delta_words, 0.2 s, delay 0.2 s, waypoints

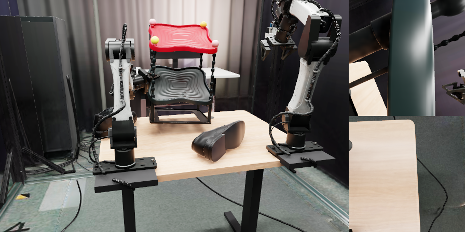R 437 99 1154, -8 86 50, 98 -1 18, 94. L -80 198 1208, 80 -11 59, 13 -93 -34, 15. Camera 424, 0 31 95, 100 0 0

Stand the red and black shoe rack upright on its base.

R right 0 L left 1 down 38 near 10 cw 1 tipright 2 close 15
